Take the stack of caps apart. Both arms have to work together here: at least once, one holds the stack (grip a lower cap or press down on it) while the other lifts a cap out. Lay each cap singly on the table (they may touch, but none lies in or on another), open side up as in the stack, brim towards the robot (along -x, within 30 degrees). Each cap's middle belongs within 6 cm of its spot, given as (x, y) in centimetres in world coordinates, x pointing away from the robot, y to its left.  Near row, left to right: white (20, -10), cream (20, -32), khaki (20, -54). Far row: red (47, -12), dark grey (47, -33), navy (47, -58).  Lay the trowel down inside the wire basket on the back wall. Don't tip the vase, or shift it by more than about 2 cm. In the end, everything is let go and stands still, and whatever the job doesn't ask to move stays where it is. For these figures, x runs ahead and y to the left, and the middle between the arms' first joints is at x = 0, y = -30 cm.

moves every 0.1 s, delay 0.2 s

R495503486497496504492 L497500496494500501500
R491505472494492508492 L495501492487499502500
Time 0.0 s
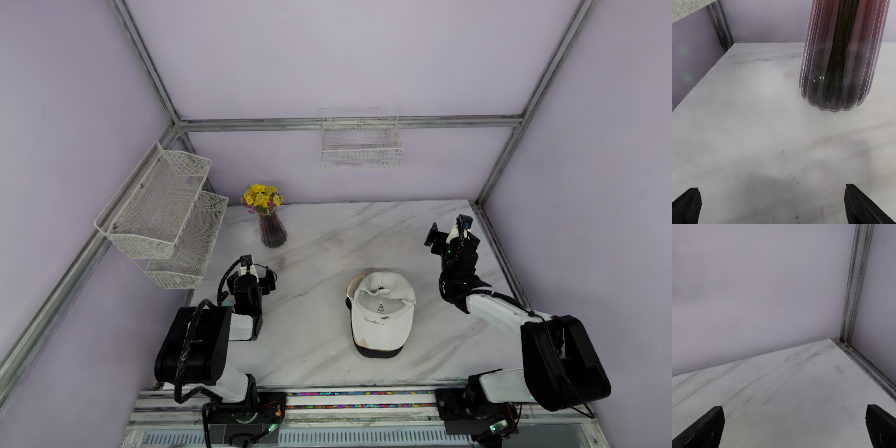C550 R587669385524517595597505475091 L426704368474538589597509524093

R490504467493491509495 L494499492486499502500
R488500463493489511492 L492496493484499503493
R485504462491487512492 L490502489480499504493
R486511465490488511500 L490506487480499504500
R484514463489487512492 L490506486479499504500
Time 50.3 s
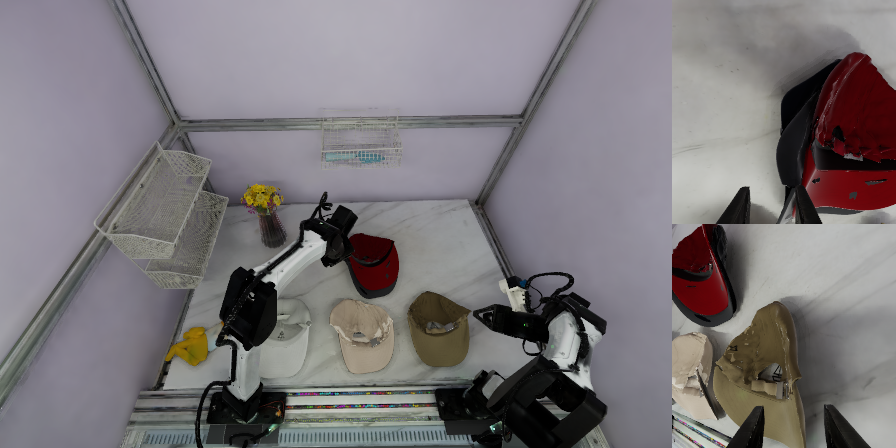C550 R597687324451573548583555502039 L500693375512592536588473539029

R476491536498500501500 L504517509
R488493530499503499500 L504510508
R493491536501505498500 L503505506
R492490541502506498500 L502502503
R486490548502504498500 L501501502
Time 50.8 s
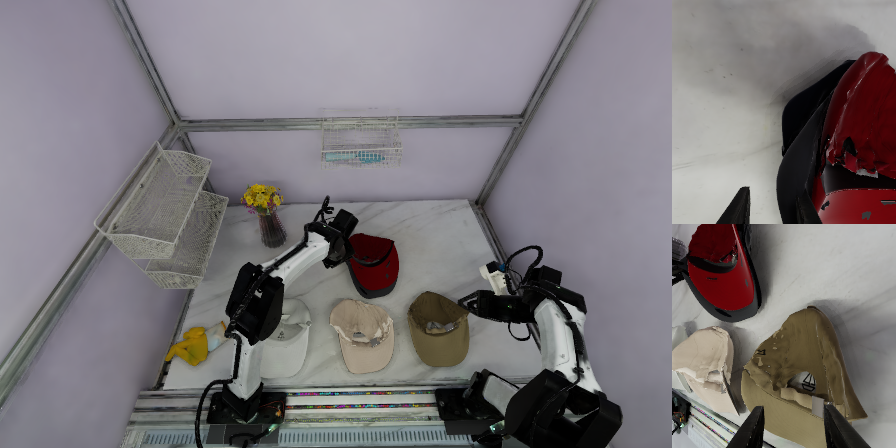C550 R587684331446574541582557504039 L501699377512592536589474538029

R491491539503504498500 L501501501
R493490541504505497500
R490489544504504497500
R484488550504502497500
R489488542505502498500
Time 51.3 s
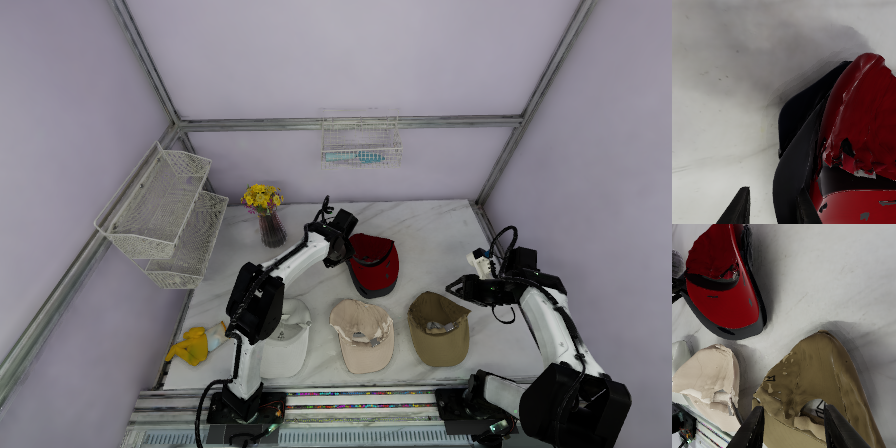C550 R580684342447576537582557501039 L501699378513592536589473537029

R490488542505504498500
R487488544505503498500
R481487551505502498500
R485488542506501498500
R487488541506502499500 L500501500500499500470
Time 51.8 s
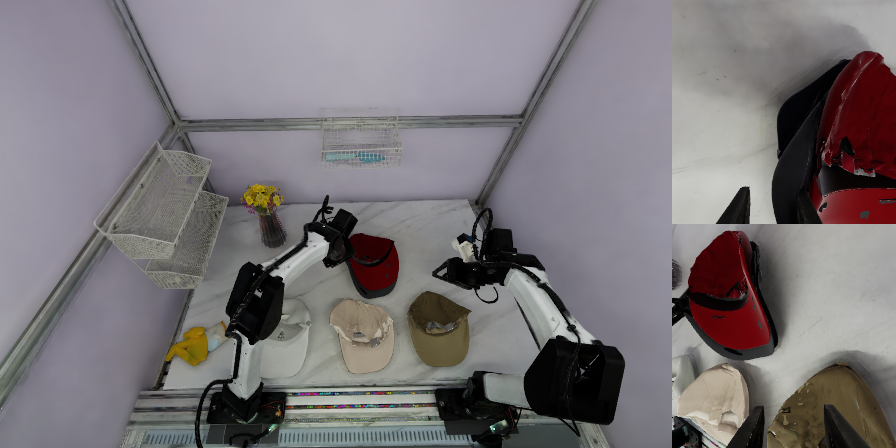C550 R572684355448578534583556500039 L502699378514592536589472536029

R485488543505502499500 L500501500500499500470
R479488551505502499500 L499501500500499501489
R483489541505501499500 L497502498499499502490
R484490540505502499495 L497502498499499502490
R483490541505502499495 L497502499
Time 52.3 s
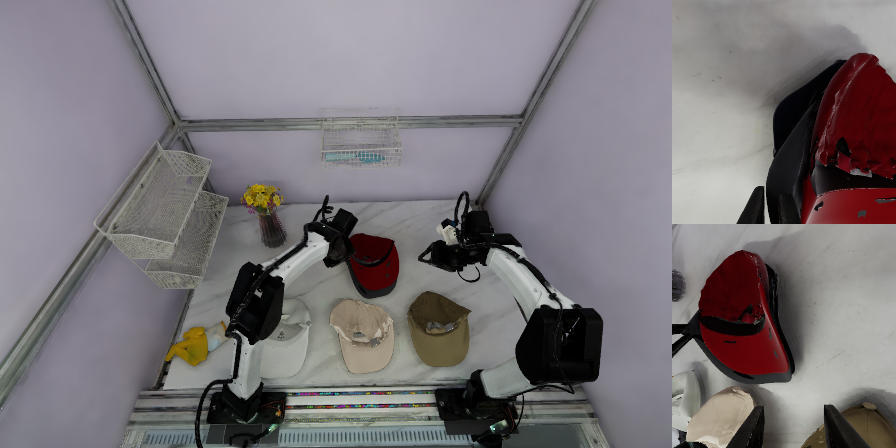C550 R564683367448579533584555500039 L502699378515592537589471535011

R480490546504501499500 L497502498
R482492537504500499500 L497502498
R486498529504501499500 L497502499
R489504522504501499500 L497502499
R489506521505501500500 L498501499
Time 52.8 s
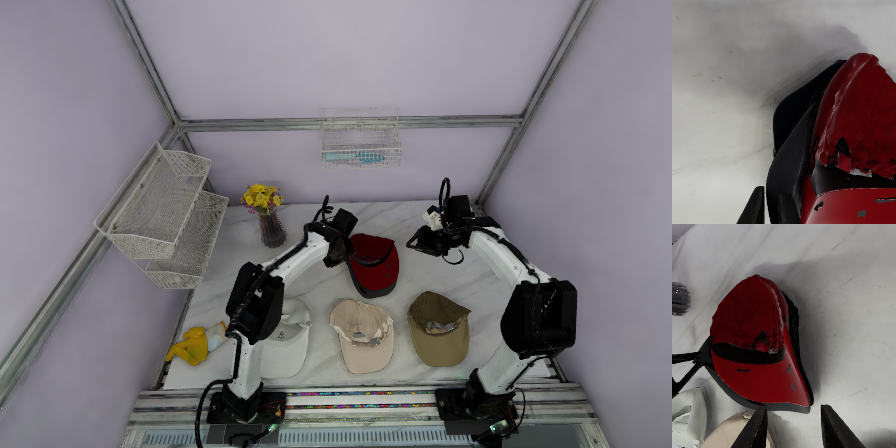C550 R558683378449580533584554499035 L502699378515592537589471535011

R489505523506501500500 L498501500
R491502523507501500500 L498501500
R492501522506501500500 L498501500
R492501520506500500500 L498501500
R492500520506500500500 L498501500
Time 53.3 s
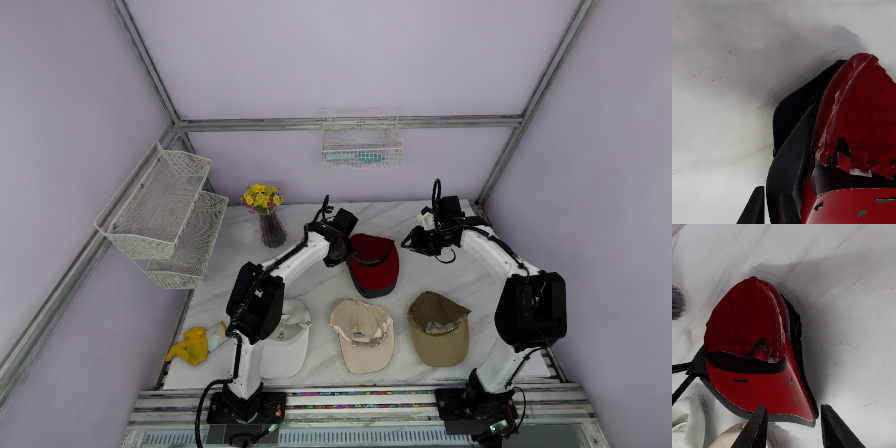C550 R555687380449580532584554498035 L502699378515592537589471536011

R492498521507500500500 L498501500
R492496521507500500500 L498501500
R494494519507500500500 L498501500
R495492518507500500500 L498501500
R496492517507500500500 L498501500
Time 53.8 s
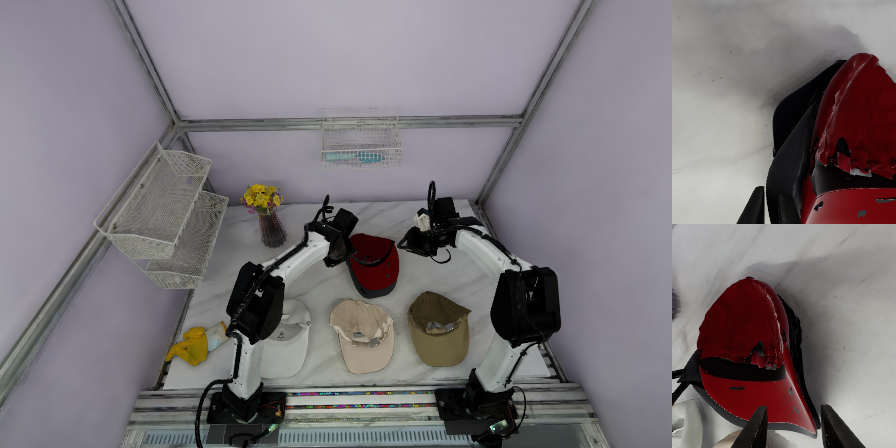C550 R553690381450581531584554497035 L502699378515592537589472536011

R497491517507500500500 L498501500
R497492516507500500500 L498501500
R496492516507500500500 L498501500
R497493513506500500500 L498501500
R498496509504500500500 L498501500
R499498505 L498501499
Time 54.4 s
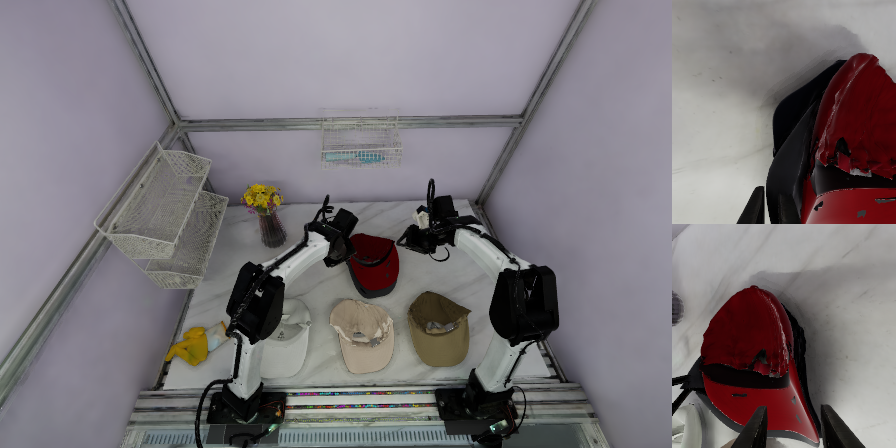C550 R552688384450579534584554499035 L502699378515592537589472536011

L499501499
hold
L498501500
L499501499
R500505505498499502500 L499501499
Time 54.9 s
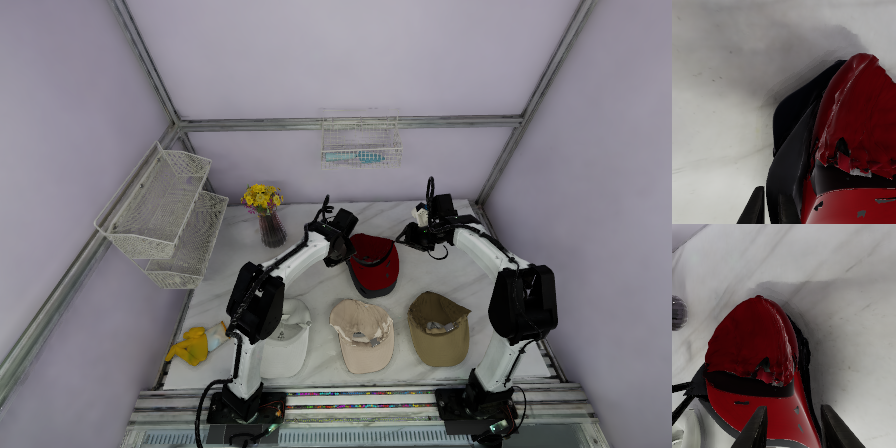C550 R552688386450579536584554501035 L502699378515592537589472536011

R500510511496498504500
R494519513496498504500
R486526510497498504500
R485525506498498503500 L499501500
R485521507
R488514503
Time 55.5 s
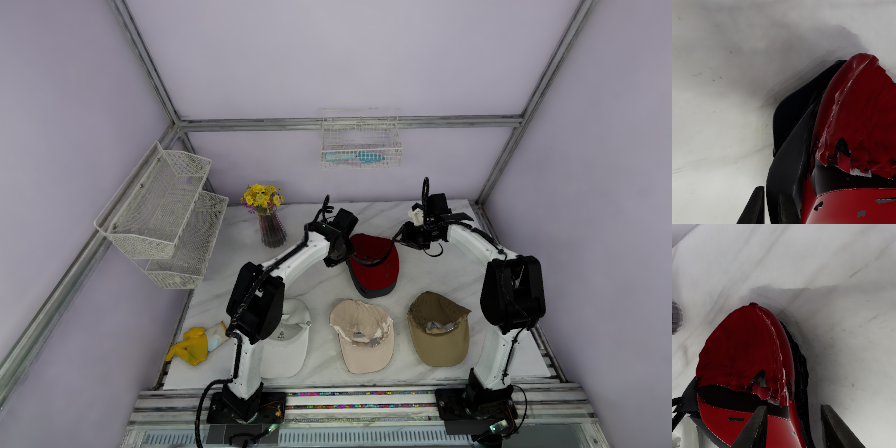C550 R550695391448579534583555500035 L502699378515592537589472536011

R493508500
R498503499
R499502498
R499503496
R500503496
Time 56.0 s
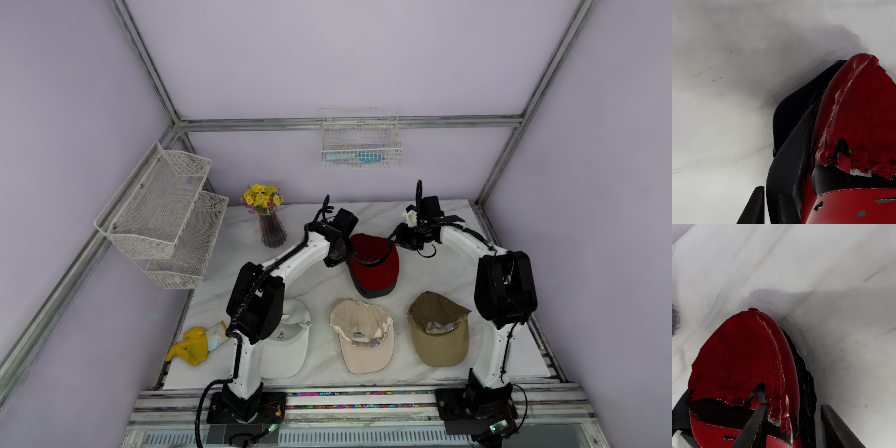C550 R547698393447578534583556501035 L502699378514592537589472536011

R500503496498500501465
R500504496498500501465
R500504496498500500486
R500503496499500500494
R500503497499500500493
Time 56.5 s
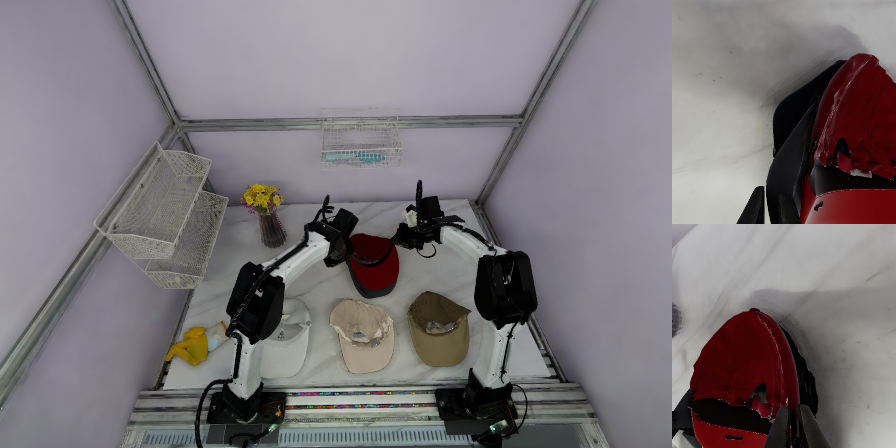C550 R546698393446577534582557501007 L502699378514592537589472536011

R500503497499500500493
R500502497
R500502497
R500481497
R500460497
R504441497
R507425501
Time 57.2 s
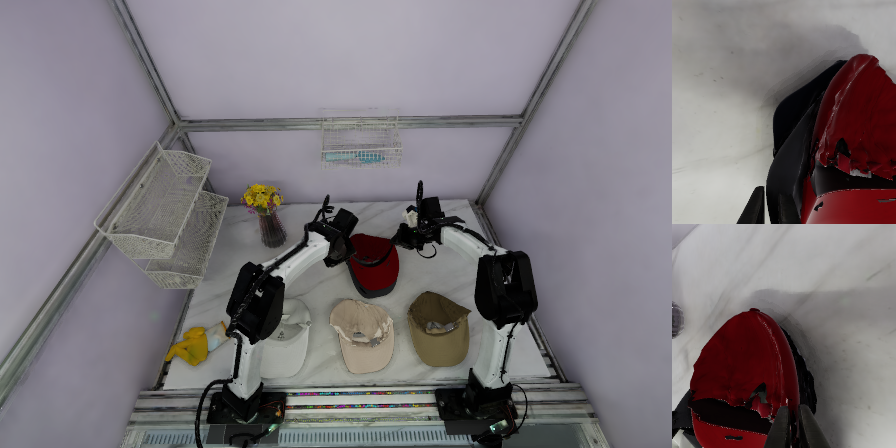C550 R547697392446578532582557499007 L502699378514592537589472536011

R519420502504499500493
R528423499503499500493
R526445496
R518467494
R506487491
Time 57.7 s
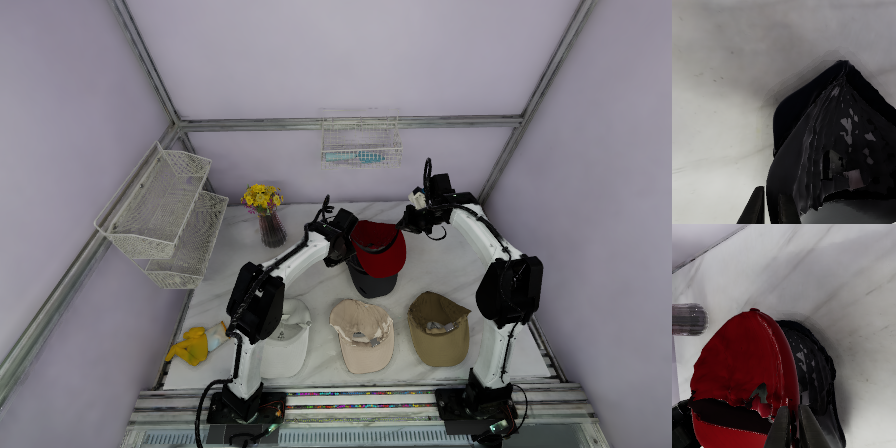C550 R552673395447578534583556500007 L502699378514592537589472536011

R500490493
R498488498502498502493
R498486501504498502493
R498486502504499502493
R499487503504499502493
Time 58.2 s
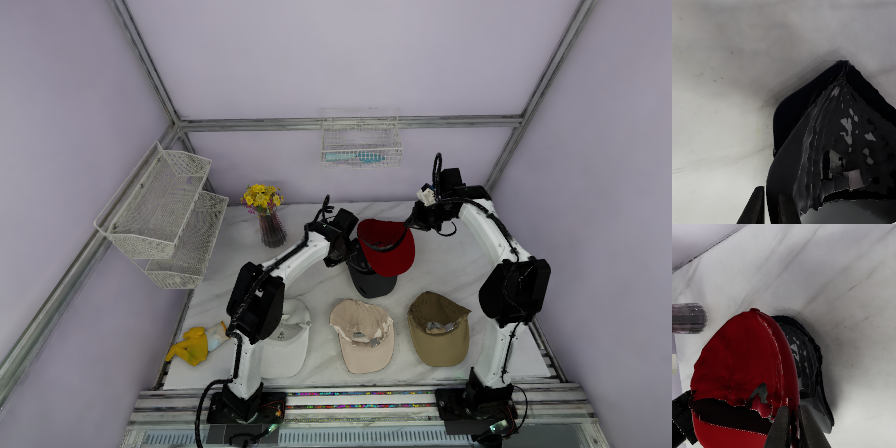C550 R554673392448580530583555497007 L502699378514592537589472536011

R500488503504500502493
R500491502503500501493
R500494501
R500494501
R501494501
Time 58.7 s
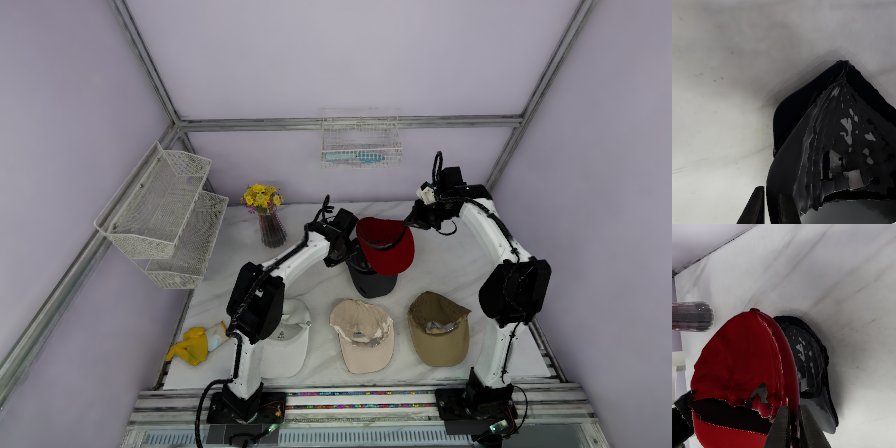C550 R553671392446578531582557499007 L502699378514592537589472536011

R500494501
R500495501
R500498502
hold
hold
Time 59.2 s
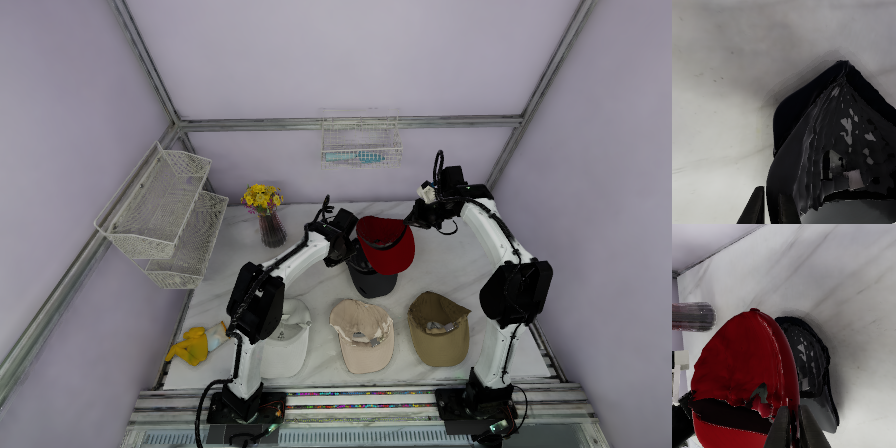C550 R553670392446578532582557500007 L502699378514592537589472536011

hold
hold
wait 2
L500501499500500500518
L500501499500500500518
L501500500500500499514
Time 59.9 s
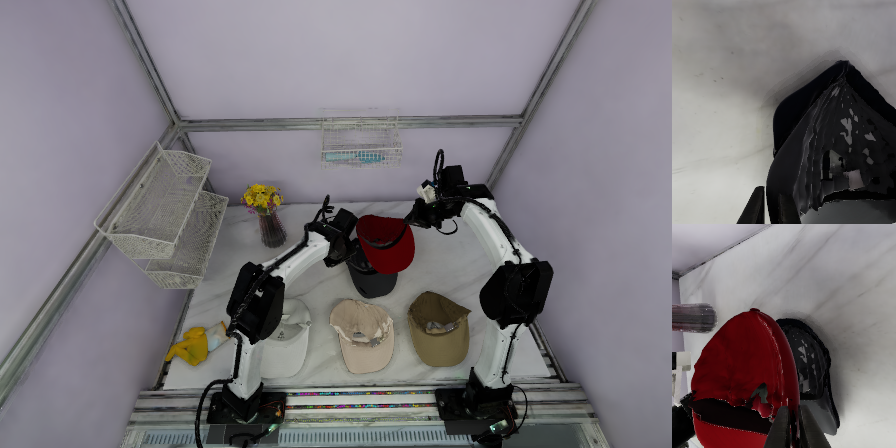C550 R553669392446577533582557501007 L500701377510593535590476538020

L512486504503502492500
L518477508506502489500
L518477508506502489500
L517477507506502490500
L513479506505502492500
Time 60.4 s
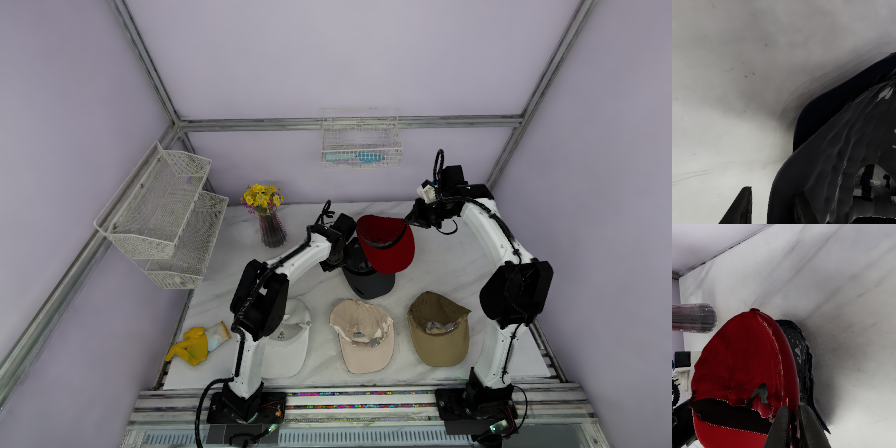C550 R553669392446577533582557501007 L498705376506595532590481539027

L507470497504501494500
L501464489503501497500
L497460483502500498500
L497468472507500497500
L500478462511500496500
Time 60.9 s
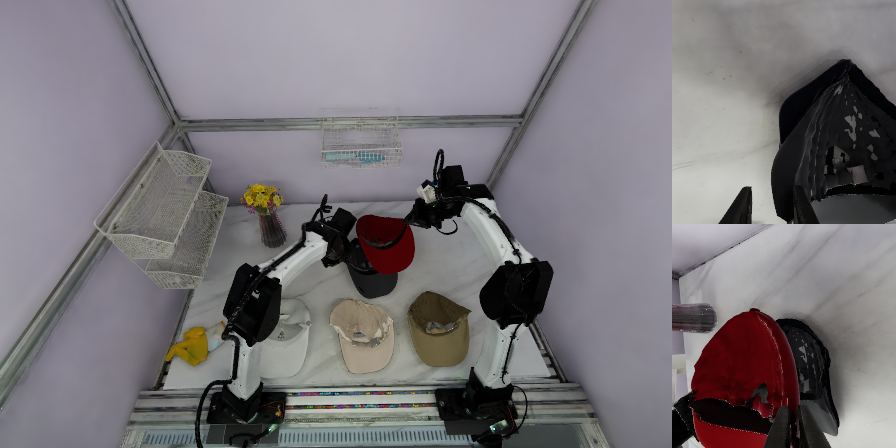C550 R553669392446577533582557501007 L500693376514591538589471536027

L501493464509499497500
L504496469513498496500
L504496475517496494500
L501500477516495496500
R486501502 L504493479517495494500
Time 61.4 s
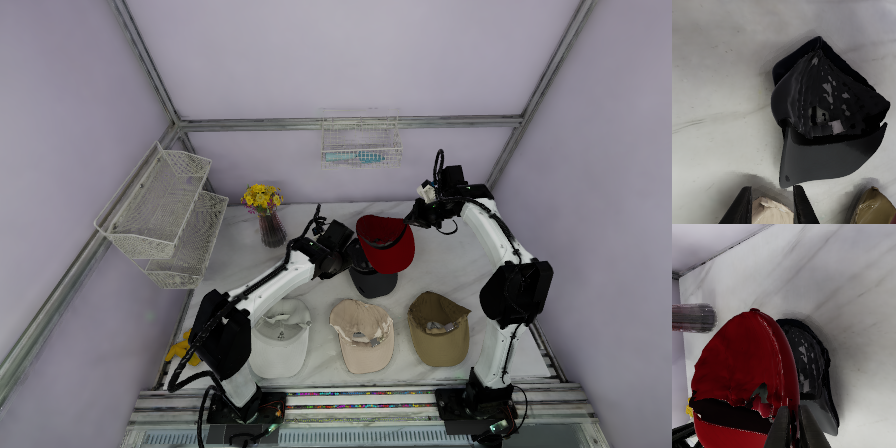C550 R553669392446577533582557501007 L500686360521585548588462529027

R471501504 L505489484518495493500
R458501506500500501493 L503492479518495493500
R465503506 L501495488513495495500
R467508507 L501496499509494497500
R469509509499502501493 L499499508506494498500
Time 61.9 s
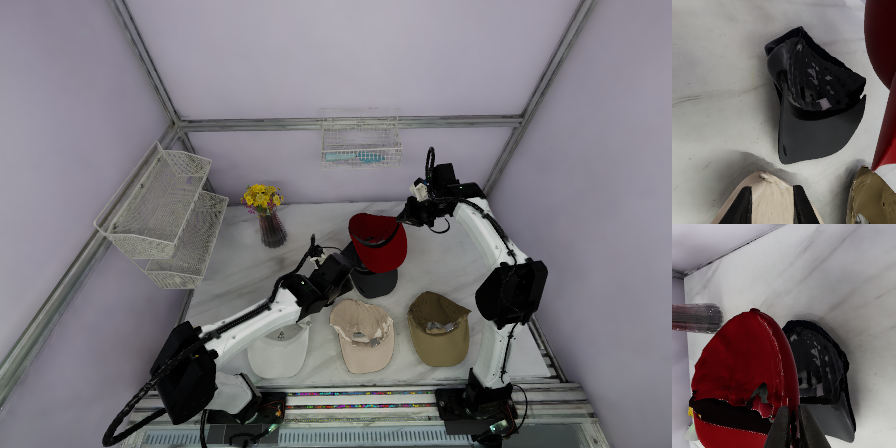C550 R541668392444577532582558504007 L502683347529572563584450519027

R463508512 L498504507503495500500
R456509511 L496507505502495501500
R452511510500501501493 L497507503501496502500
R455513510 L497507503500497502500
R460518511500503501493 L498507502
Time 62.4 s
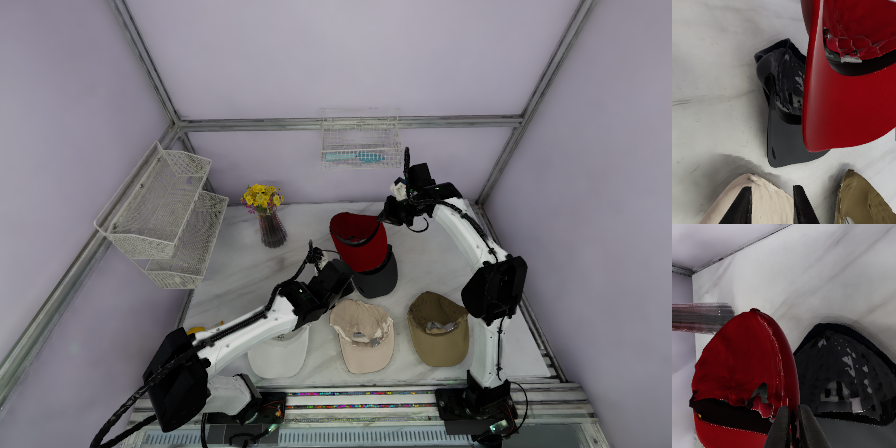C550 R528669395444576533581559504007 L502681349528568567582447520027

R461521512500504501493 L499507500
R461523512500503501493 L500506500
R460525513501503501493 L500503499
R460525513501502501493
R461526512501503501493
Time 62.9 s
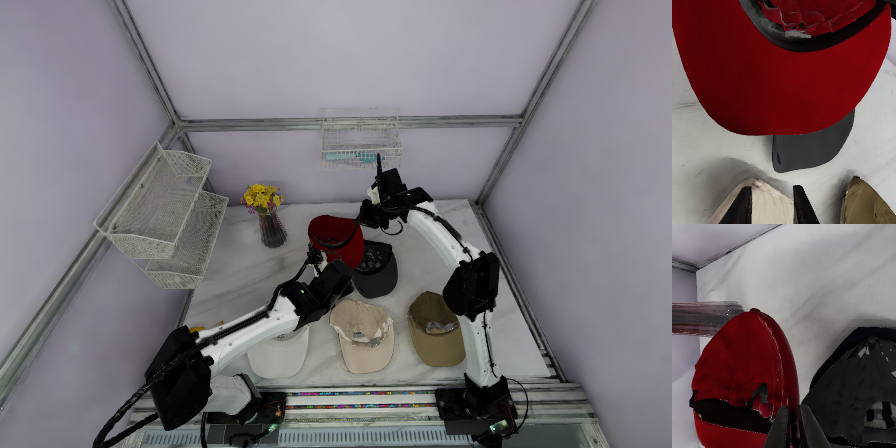C550 R511675397443576532580559503007 L502683349526569568583448521027

R473519511502503501493
R473519510502502501493
R471521511502502501493
R464525513502502501493
R472523509
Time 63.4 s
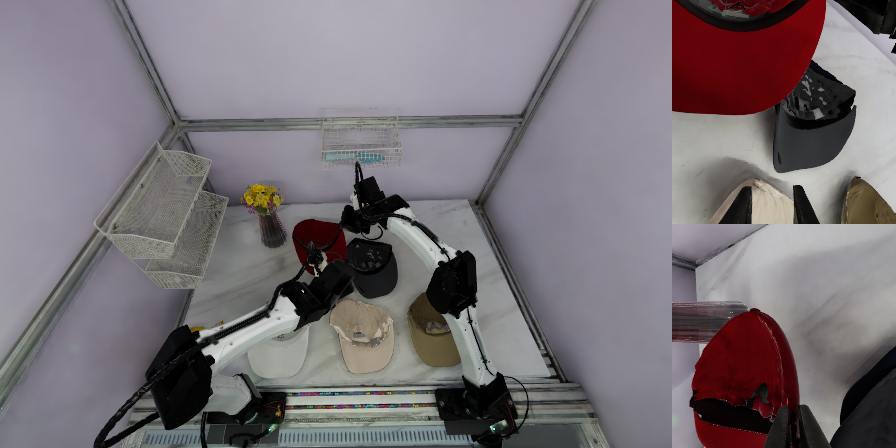C550 R499682399442574533580560503007 L502683349526569568583448521027

R481529505
R490529504
R493529506
R495530506
R495526506
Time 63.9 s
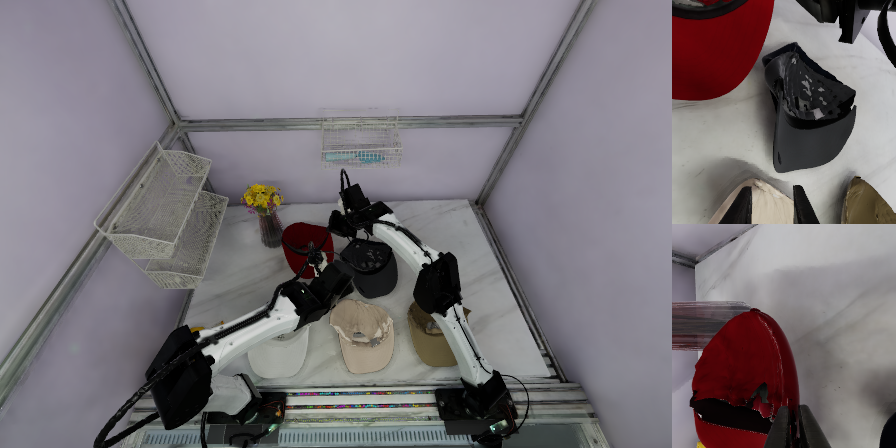C550 R490691399442574533579561504007 L502683349526569568583448521027

R496522506
R496523505
R497525503
R498526502
R499527501
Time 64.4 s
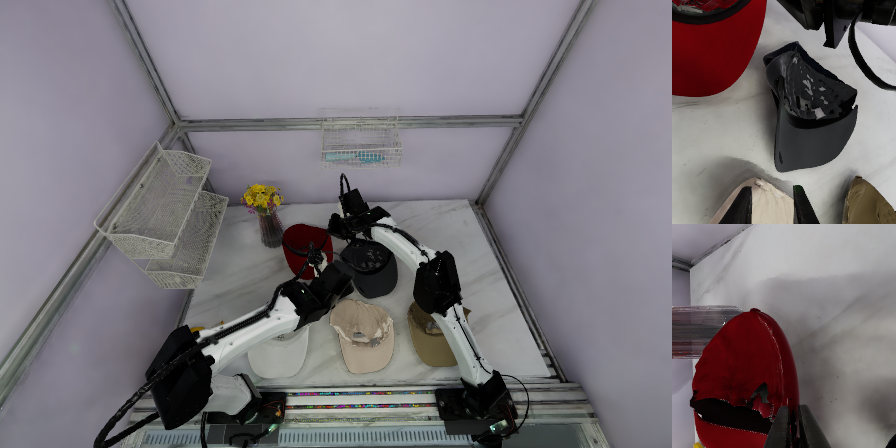C550 R490694401441573535579561504007 L502683349525570567583449522027

R499528501
R498524501
R498519501
R498517501
R499517501
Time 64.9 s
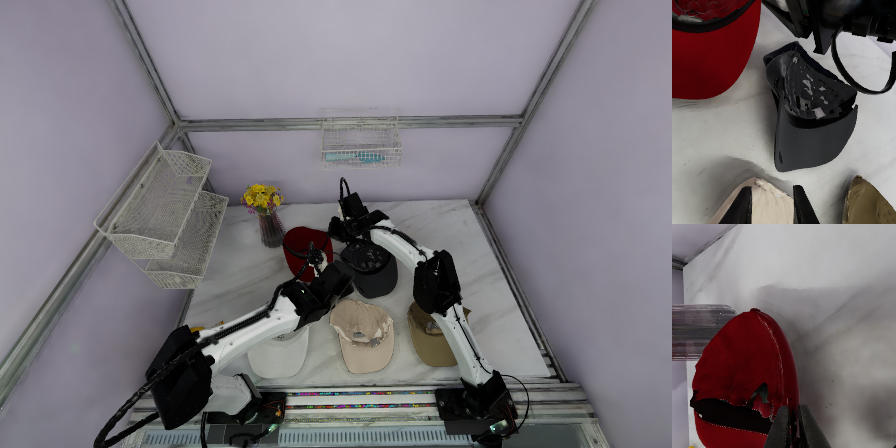C550 R490697401441573535579561504007 L502683349525570567583449522027

R499517500
R499517500499501499533
R499516499499501499533
R500513499499500499524
R500509499
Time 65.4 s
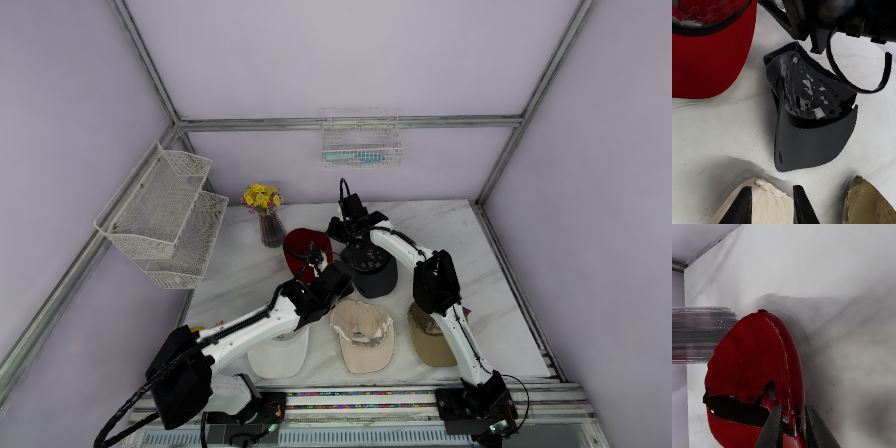C550 R489699401441573536578562503038 L502683349525569567583449522027

R501505499
R501503499
R501501499
R501501499
R501501499
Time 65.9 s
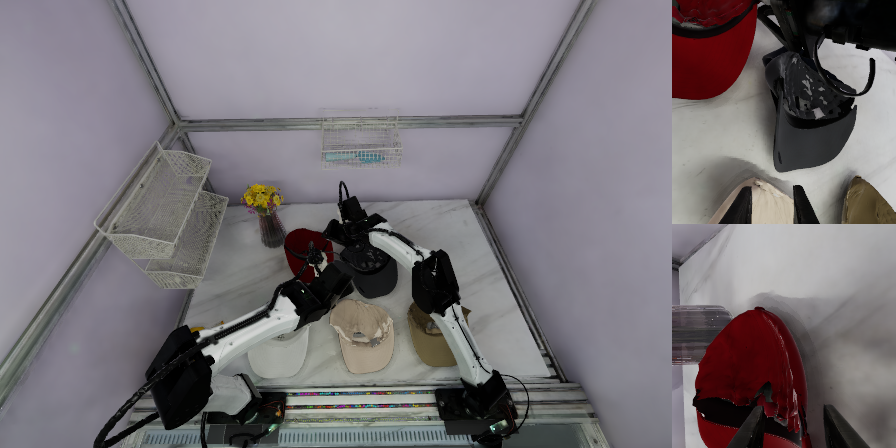C550 R489701401441573535579562503039 L502683349526569567583449521027

R501501499
R501501499
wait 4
R508488495 L499503513500500500522
R515475491 L499506526500500500522
R521461487 L499510537500500500511
R516448491503500502500 L499510532
R520436492505500501500 L504515528
R525437491505499499500 L509518527
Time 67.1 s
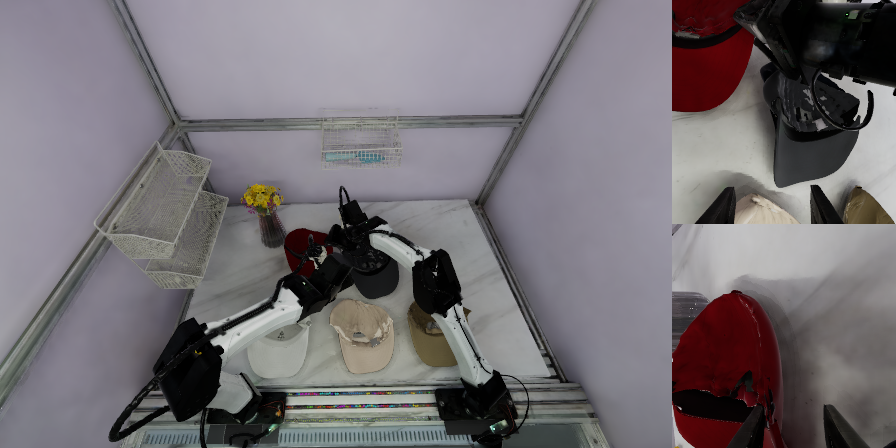C550 R493703396444577531581558501039 L501685357524570567583449524048

R533442486503498496500 L512523533
R527455489502499496500 L507519527
R532462486501498494500 L504509517
R537467484501497493500 L503499509503501498500
R544465480502496491500 L502497507503501499500
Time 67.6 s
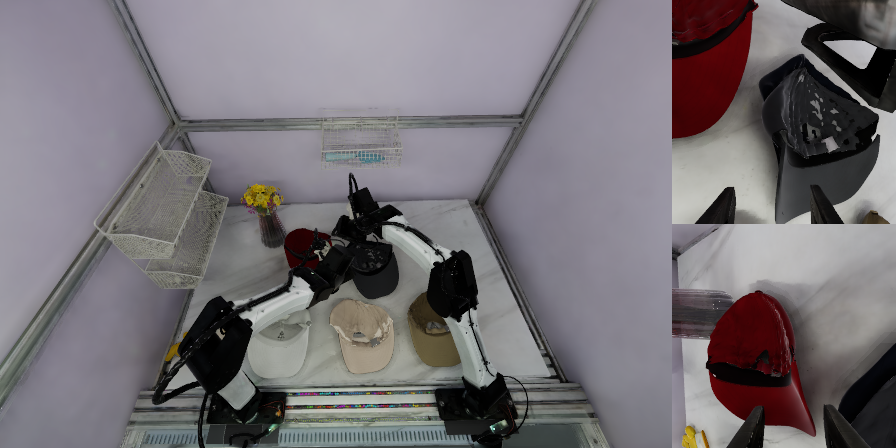C550 R500689393446578531583555504039 L504693364525572565584450523048

R536465485503497494500 L500499506
R537469487505497498500 L499499506
R538478486505497501500 L499500505
R545485483505497503500 L499501504
R531478493507498505500 L500502502
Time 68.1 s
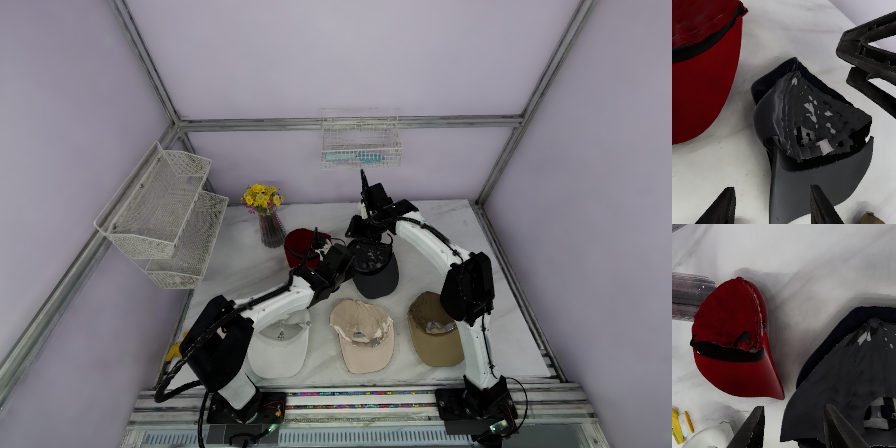C550 R516687385453584526588547506039 L504692366526569567583448521048

R527474497510497509500 L500503500
R525474497511496511500 L499503500
R532479490510496512500 L499502500
R525477496510497510500
R526476498511496511500
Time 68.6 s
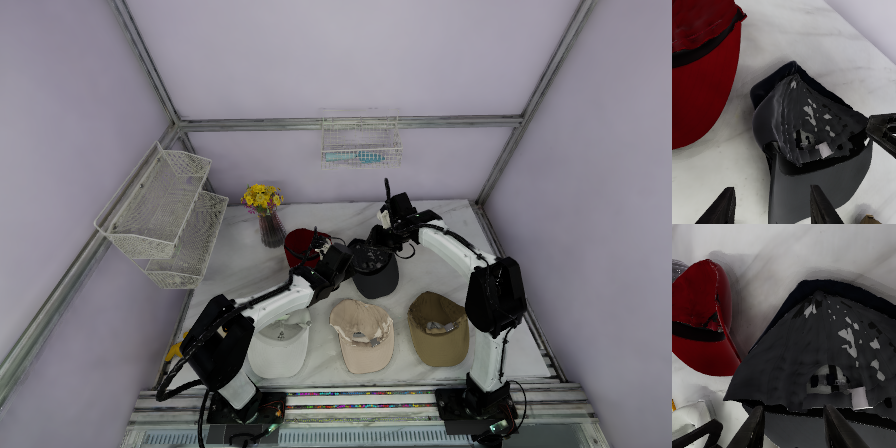C550 R530690381449582526586551507039 L504692366526569567583448521048

R525477497512495512500
R532481490511495512500
R525479494510496510500
R524478495511495510500
R525479494511494511500
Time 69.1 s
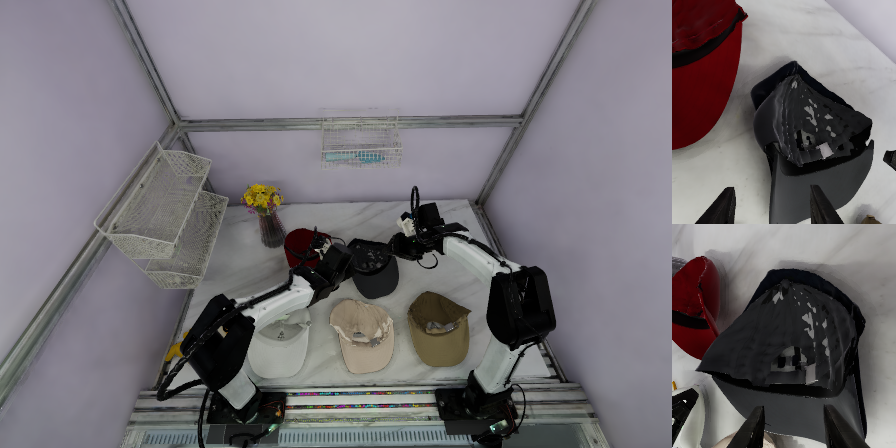C550 R545692377442576529581558509039 L504692366526569567583449521048

R531483488510494511500
R526482492509496509500
R525483492510495509500
R522483491511494510500
R523485489510494510500
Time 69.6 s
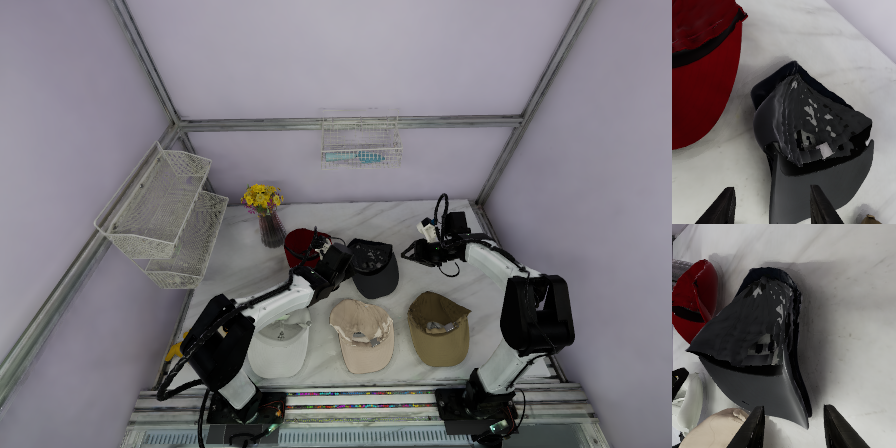C550 R557693374436570531576564512039 L504692366526569567583449521048

R523485491509495509500
R507486497509495507500
R493489499507495506500
R487493501506496505500
R487494503505497504500
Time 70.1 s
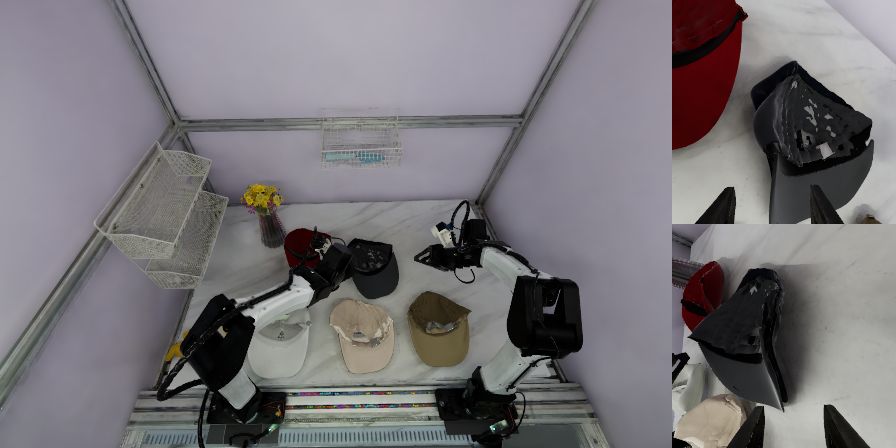C550 R565695372431564533571568517039 L504692366526569567583449521048

R488495504504497504500
R490497505503498504500
R490499504502499504500
R490500503501500504500
R491499503501500504500
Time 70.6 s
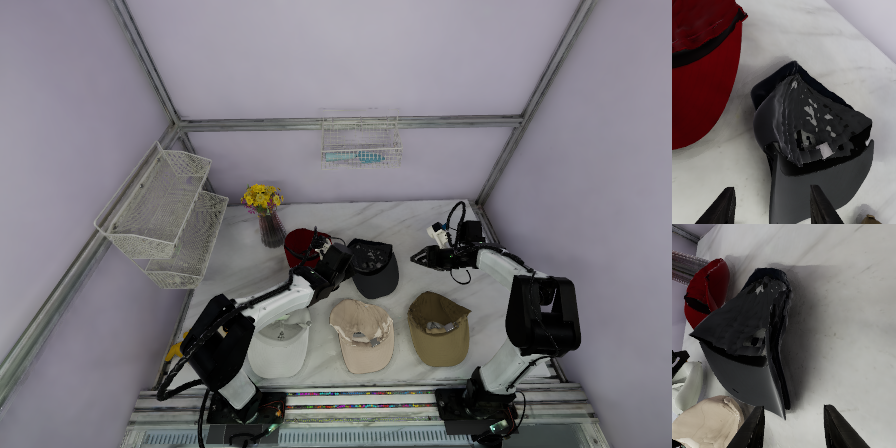C550 R562696373429562533570568522039 L504692366526569567583449521048

R494496503501500504500
R496495502500500504500
R496494501500500503500
R496494500500500503500
R496494500500500503500
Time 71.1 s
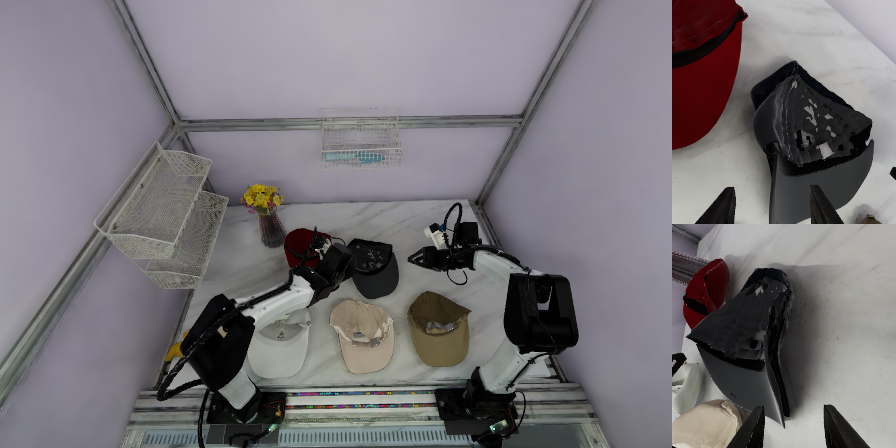C550 R561697373429562533570568522039 L504692366526569567583449521048

R497494500500499503500
R497494500
R498495500
R499496501
R500497501
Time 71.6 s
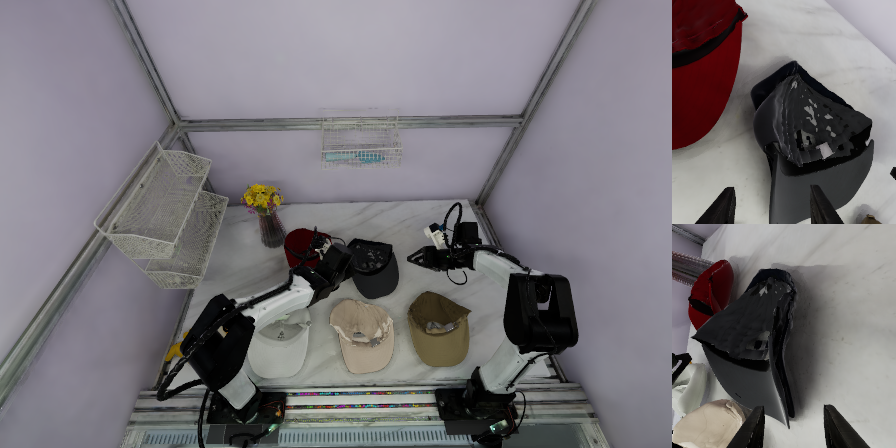C550 R560697373427560533568570522039 L504692366526569567583449521048

R500497501
R500498501
R500498501
hold
hold
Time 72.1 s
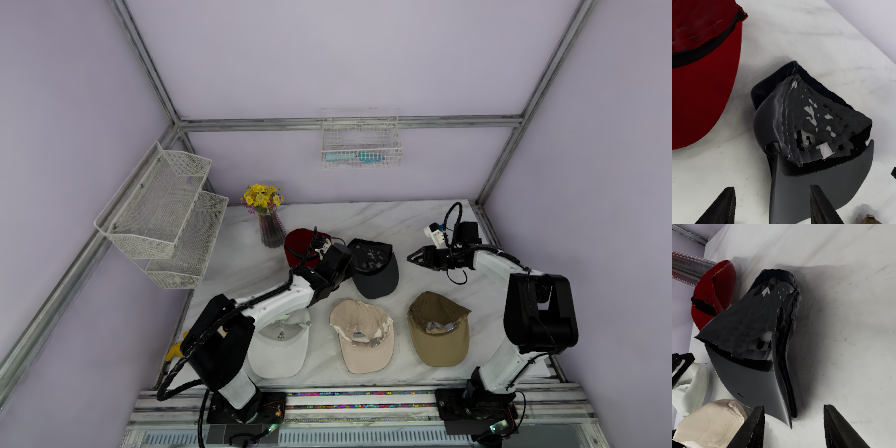C550 R560696373427560533567570523039 L504692366526569567583449521048

hold
hold
L501507499501497498500
L502514499502494496500
L505521507502494496500
L508523518502495497500
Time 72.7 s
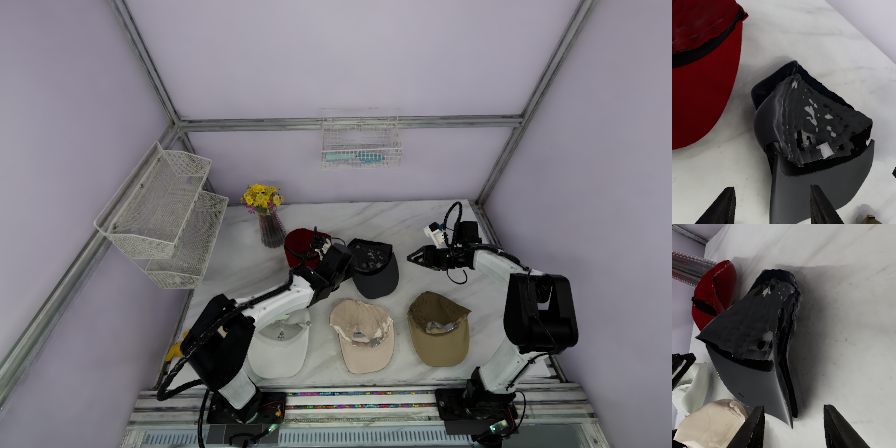C550 R560696373427560533567570522039 L504694366526569567583448522048

L511517524503497497500
L512510525504498497500
L511495522506498496500
L508489516506498496500
L505489510505499497500
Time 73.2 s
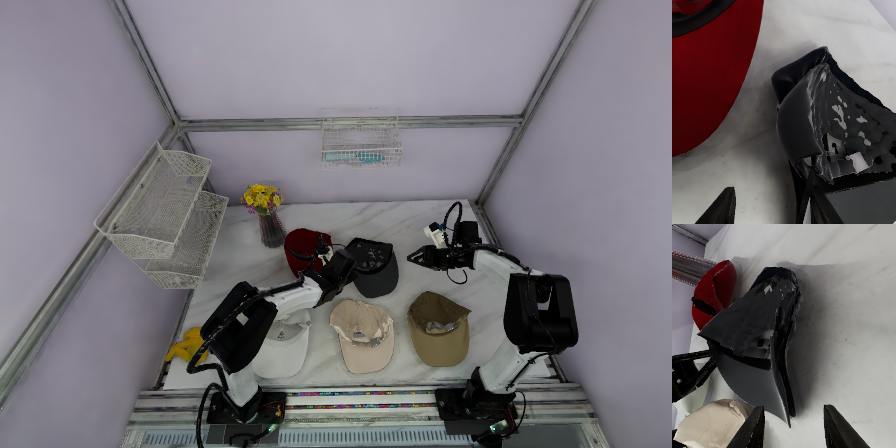C550 R560696373427560533567570522039 L506705370524571566582449525048

L504490508504499497500
L504490507504499498500
L503491507504499498500
L503492506503499498460
L502494505502499499460
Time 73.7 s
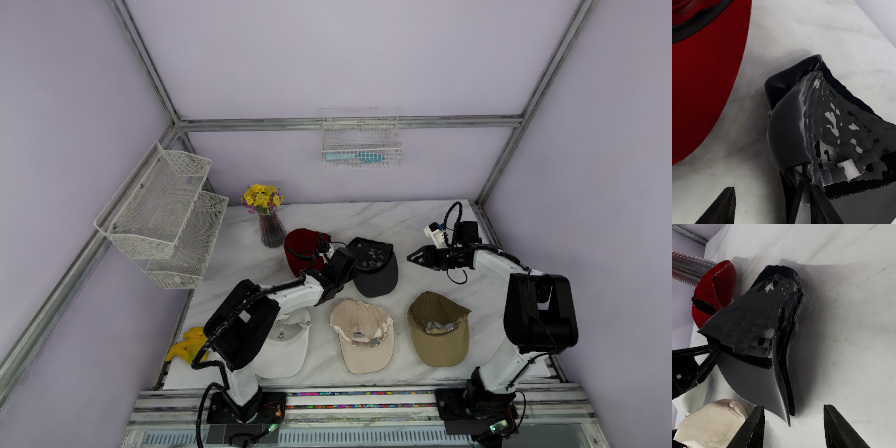C550 R560696373427560533567570522039 L506704372525569568581447525048

L501496504502499499471
L499499501501499500490
L499501500500499500491
L499500500500500500491
hold
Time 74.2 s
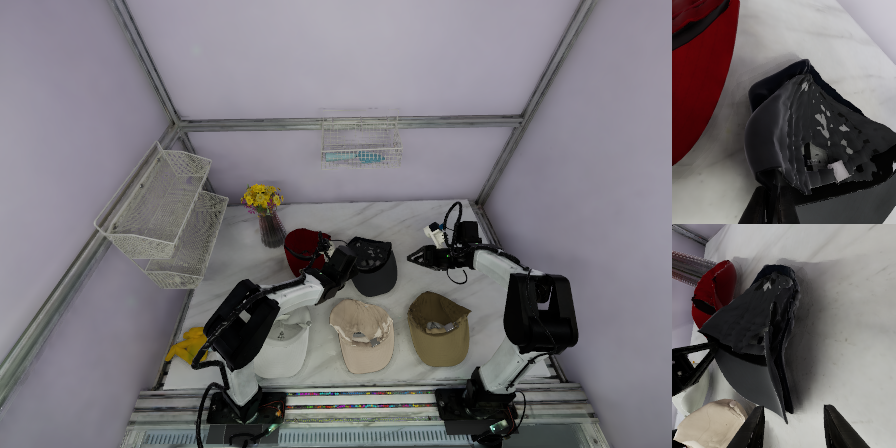C550 R560696373427560533567570522039 L507702373525568569580445524009

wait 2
L500483500
L500465500
L496450500
L491438499
L479436497
L471440495
L478462493
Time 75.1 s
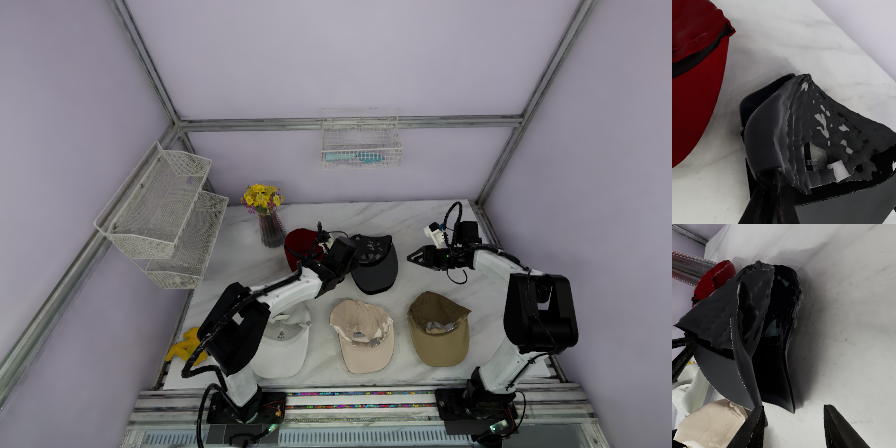C550 R560696373427560533567570523039 L505689375524567570580445525009

L489479491498503501491
L501492490498505501491
L504495490498505501491
L505492492499505499491
L506491493500504499491
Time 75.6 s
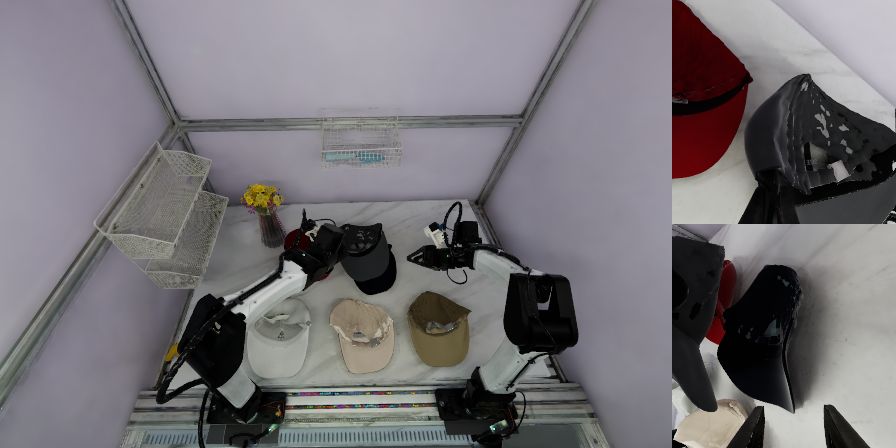C550 R560696373427560533567570523039 L498681375521568570580446528009

L505489495501504498491
L505488497502503498491
L503489499
L502493500
L501498500
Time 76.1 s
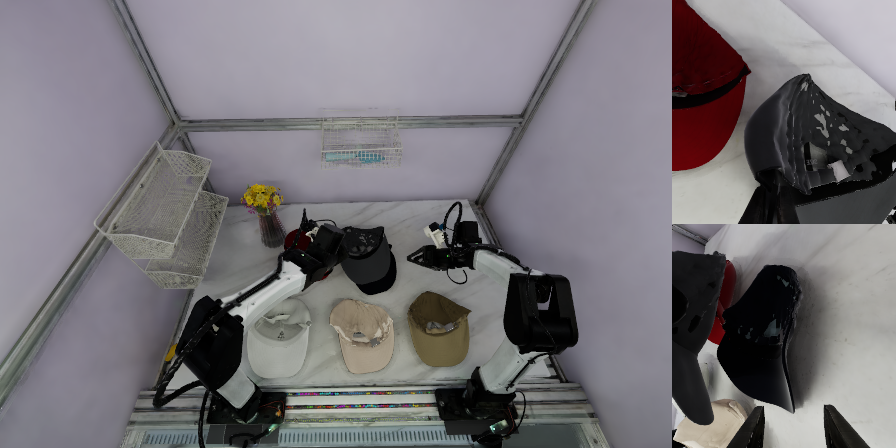C550 R560696373427560533568570523039 L499679373525568569580446524009

hold
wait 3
R489508505
R477517510499501499500
R470524514
R471530515497503500500
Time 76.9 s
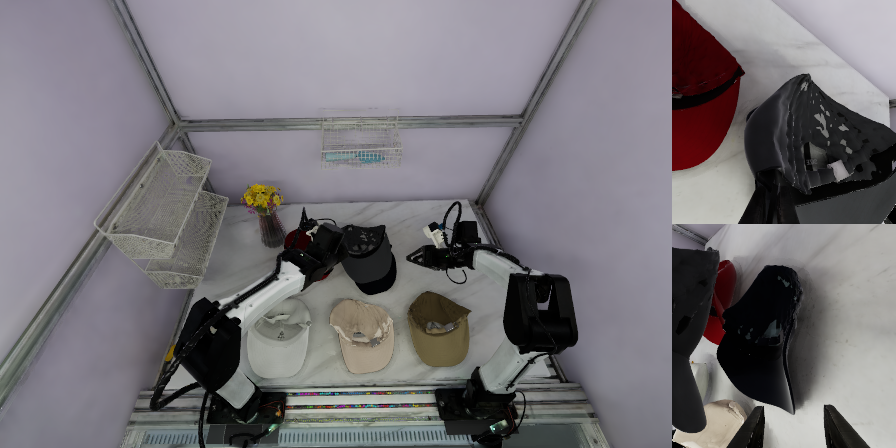C550 R557696374427560533568569525039 L499679373525567569580445524009

R478528516498505500500
R487520514499505501500
R490517512499505501500
R491516510499504501500
R492517508498503500500
